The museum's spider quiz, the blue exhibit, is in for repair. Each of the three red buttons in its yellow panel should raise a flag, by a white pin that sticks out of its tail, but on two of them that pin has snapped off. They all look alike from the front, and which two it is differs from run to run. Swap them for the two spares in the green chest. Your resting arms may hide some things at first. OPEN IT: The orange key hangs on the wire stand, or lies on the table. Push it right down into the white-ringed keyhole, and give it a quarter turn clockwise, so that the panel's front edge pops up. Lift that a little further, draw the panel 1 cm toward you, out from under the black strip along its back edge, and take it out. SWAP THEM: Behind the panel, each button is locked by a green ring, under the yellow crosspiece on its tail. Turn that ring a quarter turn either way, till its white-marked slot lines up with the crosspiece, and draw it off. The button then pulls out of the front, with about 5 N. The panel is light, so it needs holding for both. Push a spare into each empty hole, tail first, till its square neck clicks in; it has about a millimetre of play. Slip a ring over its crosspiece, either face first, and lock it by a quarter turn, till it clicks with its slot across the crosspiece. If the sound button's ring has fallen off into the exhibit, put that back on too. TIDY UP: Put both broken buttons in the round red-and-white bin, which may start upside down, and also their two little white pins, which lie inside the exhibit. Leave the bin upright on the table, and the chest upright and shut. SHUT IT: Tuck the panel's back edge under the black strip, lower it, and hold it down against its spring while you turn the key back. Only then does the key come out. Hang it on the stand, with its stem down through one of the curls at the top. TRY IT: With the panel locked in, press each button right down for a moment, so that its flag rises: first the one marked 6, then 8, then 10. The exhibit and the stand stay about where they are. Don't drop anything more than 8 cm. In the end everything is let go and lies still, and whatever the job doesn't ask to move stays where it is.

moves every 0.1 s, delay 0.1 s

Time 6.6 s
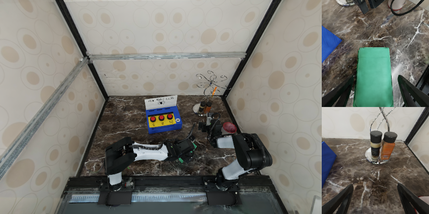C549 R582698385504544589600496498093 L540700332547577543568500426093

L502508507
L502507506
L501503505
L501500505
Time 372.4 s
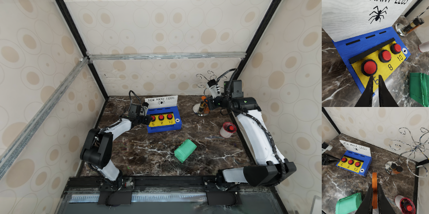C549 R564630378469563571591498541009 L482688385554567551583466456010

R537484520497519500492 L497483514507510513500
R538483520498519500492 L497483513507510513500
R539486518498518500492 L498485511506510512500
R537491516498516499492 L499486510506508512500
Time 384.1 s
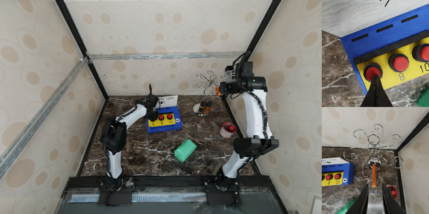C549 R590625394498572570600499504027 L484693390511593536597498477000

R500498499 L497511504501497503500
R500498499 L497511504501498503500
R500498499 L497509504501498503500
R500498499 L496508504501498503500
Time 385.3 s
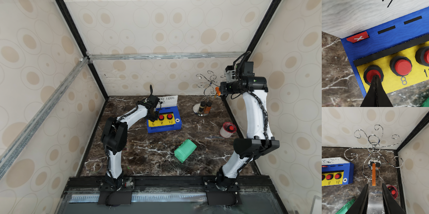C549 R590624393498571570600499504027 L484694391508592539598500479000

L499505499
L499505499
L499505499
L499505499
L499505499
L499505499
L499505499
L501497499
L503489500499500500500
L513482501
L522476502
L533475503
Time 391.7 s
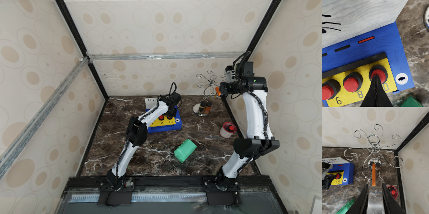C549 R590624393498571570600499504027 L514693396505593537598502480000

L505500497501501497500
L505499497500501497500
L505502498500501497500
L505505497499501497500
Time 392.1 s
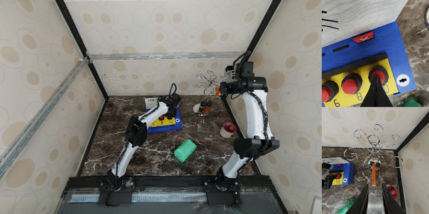C549 R590624393498571570600499504027 L514694396505592538598503481000

L505505497499501497500
L505505497499501497500
L505505497499501497500
L505505497499502498500
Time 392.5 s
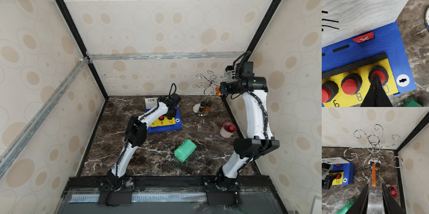C549 R590624393498571570600499504027 L514694396505592539598502481000

L505505497498502498500
L505506497498502498500
L505505497498502498500
L505505497498502498500
L505506497498502498500
L505506497498502498500
L505506497498502498500
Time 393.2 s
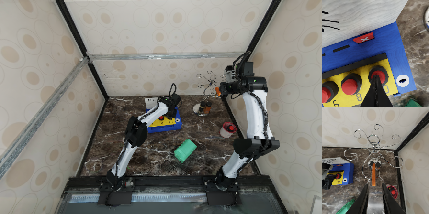C549 R590624393498571570600499504027 L514694396506592540598502481000

L504506496497502498500
L504506496497502498500
L504506496497502498500
L504505496498502499500
L503505496498501499500
L503496496498501499500
L503486495497501499500
R500498489 L499475489497502498500
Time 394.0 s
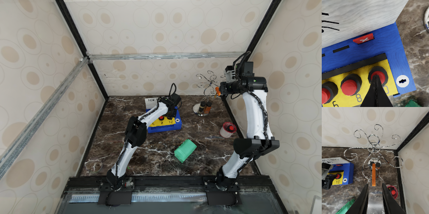C549 R590624393498571570600499504027 L515694396506592540598502481000

R499495478 L495466482498502498500
R499491465 L485465470498501498500
R499483457 L477462460
R499485461 L479461463500501497500
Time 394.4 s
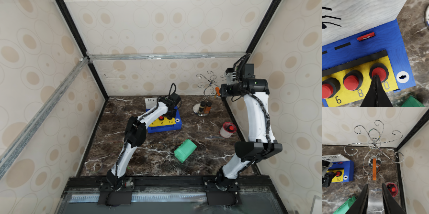C549 R589625388498572569600499504027 L512693393504593536598503481000

R500489464 L484460469503501495500
R500496469 L489460476505501494500
R500501472497500500500 L490461478505501493500
R500500475 L493461482506501493500
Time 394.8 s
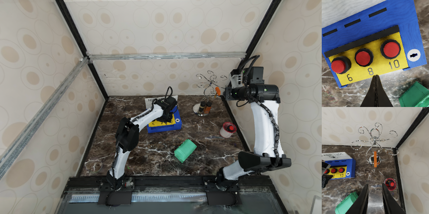C549 R589620378499569572600498503027 L505691382501595532598505480000

R500500481 L498463489506501493500
R500499483 L499466491506501493500
R499501484 L500468491506501493500
R499501484 L498469490505501494500
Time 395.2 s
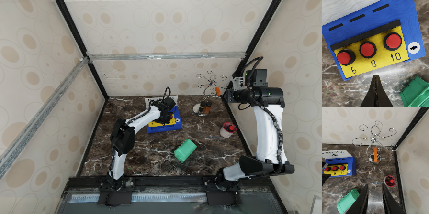C549 R589619372499570571600498503027 L501689378502594533598505480000

R499500485 L499467491505501494500
R500499485 L500466492506501493500
R500499486 L498468491505501494500
R500500486 L498468491505501494500
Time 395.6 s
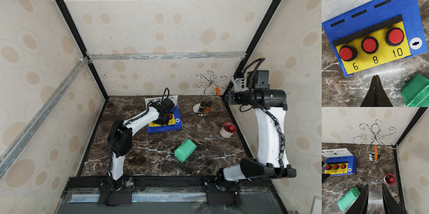C549 R589618369499570571600498503027 L500688375502594533598505480000

R499501489 L501468494505500494500
R499501491 L502470495505500494500
R499501493 L503471496505501494500
R499502495 L502472496505501494500
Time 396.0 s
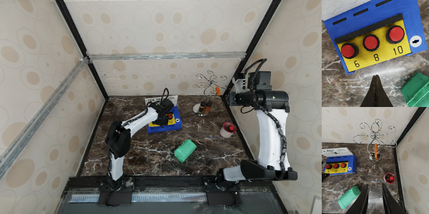C549 R589618367499570571600498503027 L499687374502594533598504480000

R499502495 L502471497505501494500
R500501495 L503470498505501494500
R499501496 L503473499505501494500
R499500497 L503481499503501496500
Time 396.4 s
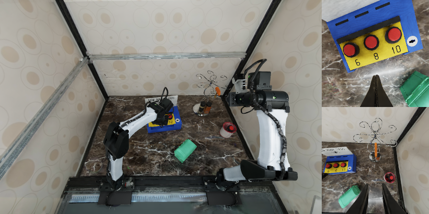C549 R589618367499571571600498503027 L499683373505594535598502480000

R499499498 L502490500
L502497501
hold
hold
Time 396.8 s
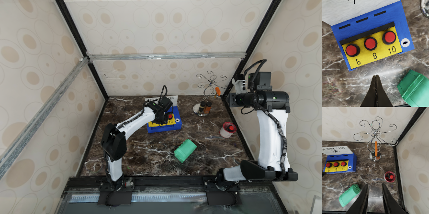C549 R589618366499571570600498503027 L500680373508593537598500480000

hold
L499503500
L499503500
L499503500
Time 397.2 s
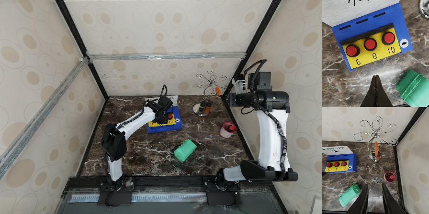C549 R589618366499571570600498504027 L500679373508592537598500480000

L500503500
L500502500
L500502500
L500502500
L500502501
L500502501
hold
L500502500
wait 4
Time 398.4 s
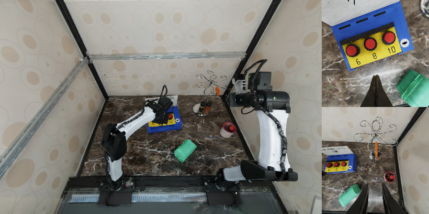C549 R589618366499571570600498504027 L500679373508593537598500480000

hold
hold
hold
hold
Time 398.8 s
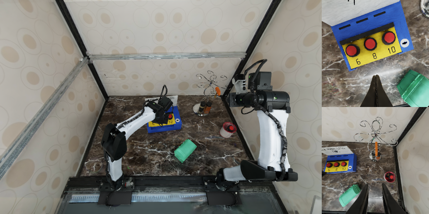C549 R589618366499571570600498504027 L500679373508593537598500480000

done
